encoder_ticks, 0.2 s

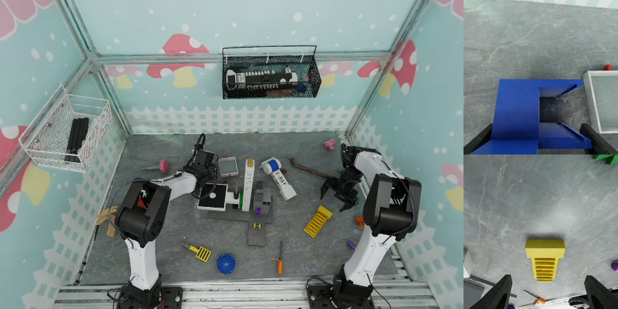R joints -12 112 83 -74 -8 30, 309 -348 70, -18 17 -97, -69 -73 0, 77. L joints -23 111 68 -5 -20 -21, 472 172 64, 70 9 -71, 11 -99 -1, 90. Camera -121 48 892, 63 -1 -77, -1 -100 0
1906,3322,2996,1209,1961,2389,77,1788,3312,2821,1987,1817,1813,90

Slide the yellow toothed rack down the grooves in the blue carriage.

1906,3322,2996,1209,1961,2389,77,1788,3313,2823,1989,1821,1814,91
